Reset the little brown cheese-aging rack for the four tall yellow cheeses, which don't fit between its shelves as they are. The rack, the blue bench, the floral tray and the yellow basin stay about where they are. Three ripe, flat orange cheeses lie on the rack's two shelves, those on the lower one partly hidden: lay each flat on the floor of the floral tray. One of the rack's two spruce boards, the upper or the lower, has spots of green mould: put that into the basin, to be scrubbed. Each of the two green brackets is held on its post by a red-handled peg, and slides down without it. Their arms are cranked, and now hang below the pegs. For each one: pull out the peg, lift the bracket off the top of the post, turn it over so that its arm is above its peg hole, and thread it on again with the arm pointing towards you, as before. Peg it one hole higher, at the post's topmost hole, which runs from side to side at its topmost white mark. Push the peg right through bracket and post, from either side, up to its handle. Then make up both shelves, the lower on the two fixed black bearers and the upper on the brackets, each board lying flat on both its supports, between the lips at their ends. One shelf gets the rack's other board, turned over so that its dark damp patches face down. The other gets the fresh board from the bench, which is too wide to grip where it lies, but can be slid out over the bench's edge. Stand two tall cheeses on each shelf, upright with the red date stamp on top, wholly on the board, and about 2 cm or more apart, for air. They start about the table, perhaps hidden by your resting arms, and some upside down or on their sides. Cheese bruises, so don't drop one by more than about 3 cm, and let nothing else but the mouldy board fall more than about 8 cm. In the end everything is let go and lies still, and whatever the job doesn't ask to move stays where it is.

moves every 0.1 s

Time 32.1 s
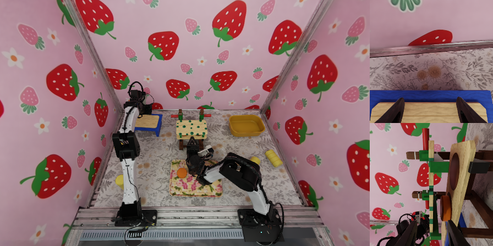C551 R512685372499497600500600503042 L435694437507577563600497492071

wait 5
L499507500
L498515500
L498520498
L497514498
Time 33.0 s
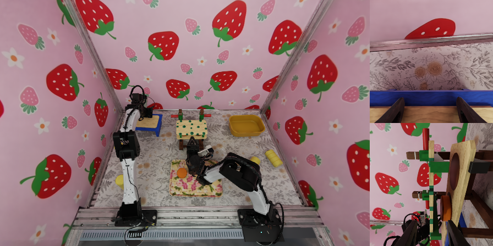C551 R512685372499497600500600503042 L435701436507579561600497492071

L497502501504501500500
L498503495
L498505492
L498508489
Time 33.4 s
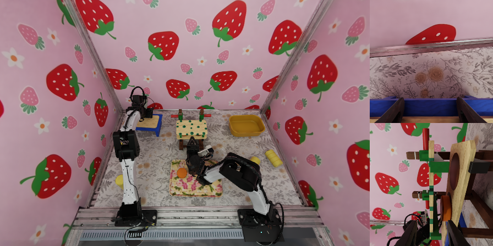C551 R512685372499497600500600503042 L435703439507575566600498491071

L498508489497500499500
L498508489496500499500
L498510485495500499500
L497513481494500499500
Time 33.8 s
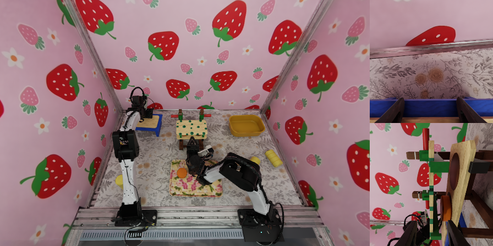C551 R512685372499497600500600503042 L435703439507573568600498491071

L497516478494500499500
L497519474492500499500
L497520471491500499500
L496521468490500500500
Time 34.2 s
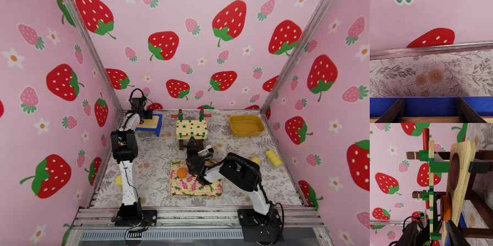C551 R512685372499497600500600503042 L435702438507570571600498491071

L496521465489500500500
L496521463488500500500
L496521462488500500500
L496521461488500500500
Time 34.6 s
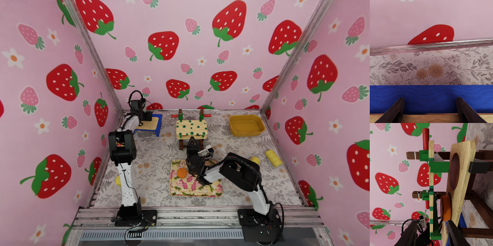C551 R512685372499497600500600503042 L434702433507569572600499491071

L496521460487500499500
L496521460487500499500
L496522460487500499500
L497522459487500500500
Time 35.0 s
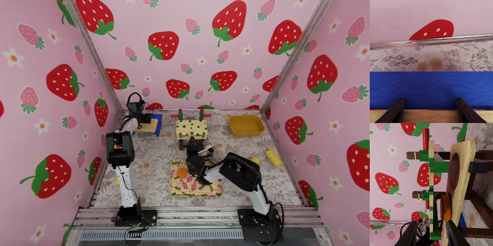C551 R512685372499497600500600503042 L434701429507569572600499492071

L497522461487500499500
L497522462487500499500
L498522467487500499500
L498522470487500499500
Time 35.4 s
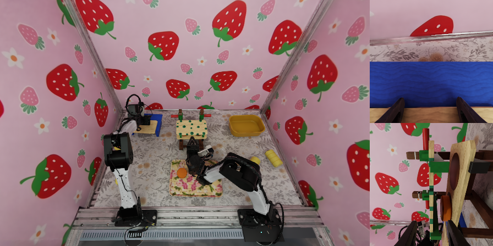C551 R512685372499497600500600503042 L433701424507569572600499492071

L499523473487500500500
L499523474487500499500
L499515479487500499500
L500508484487500499500
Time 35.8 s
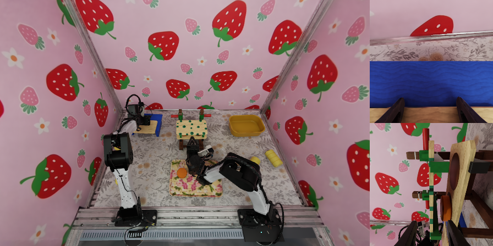C551 R512685372499497600500600503042 L433701424507569572600498492071

L500500490487500499500
L501493496489500499500
L500483498493500500500
L500473495496500500500
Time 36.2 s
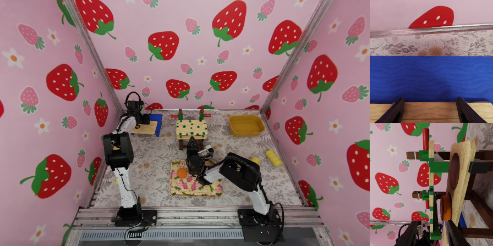C551 R512685372499497600500600503042 L433699422507576564600497492071

L500467490
L500462488
L499459489
L499454492505500501500
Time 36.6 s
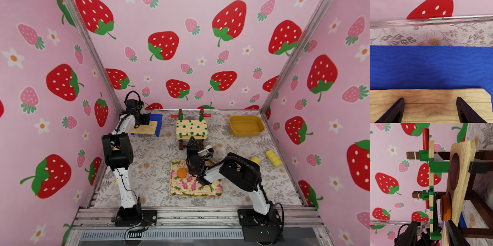C551 R512685372499497600500600503042 L434698417508581558600496492071

L498455498507500501500
L498461502507501501500
L498467503507501501500
L499470503506501501500
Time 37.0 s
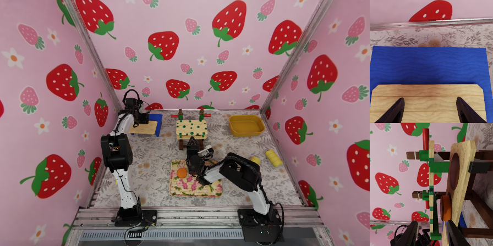C551 R512685372499497600500600503042 L433695417508580559600496493071

L499472503506501501500
L500471504507501501500
L500472504507501501500
L500477504506501501500
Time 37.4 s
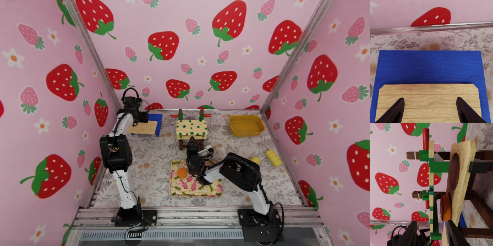C551 R512685372499497600500600503042 L433691417507579561600497492071

L500487503504500500500
L500498502
L500506501
L500506501
L501506501
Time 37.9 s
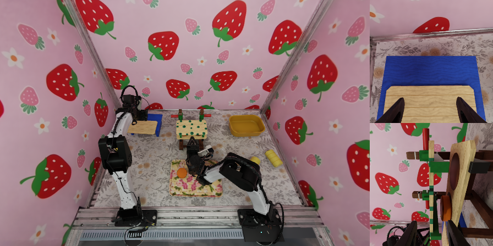C551 R512685372499497600500600503042 L433686417507576564600498492071

L501506501
L501507500
L501507500
L501507499
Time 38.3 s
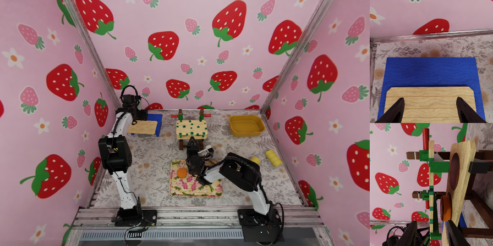C551 R512685372499497600500600503042 L433685418507576565600498492071

L501507499
L501508499
L501507499
L500506499
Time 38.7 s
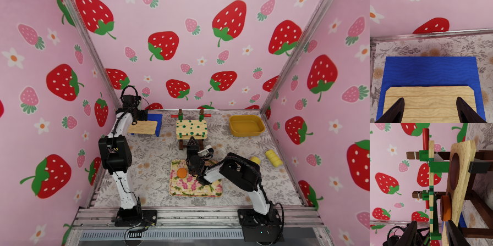C551 R512685372499497600500600503042 L433686418507576565600497492071

L500505499
L500504500
L500504500
L500503500
L500502500
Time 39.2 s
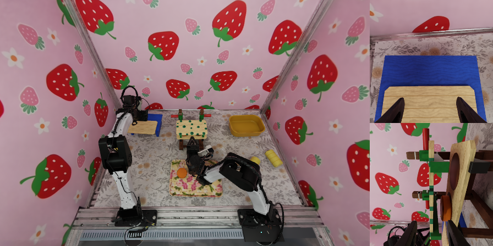C551 R512685372499497600500600503042 L433687418507576564600497492071

hold
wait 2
R500500503
R500500506
R500500509
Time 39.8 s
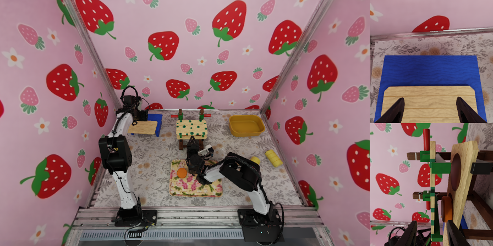C551 R513684373500496600500600504042 L433687418507577564600497492071

R500502508
R499504508
R498506508
R497507509498499498500
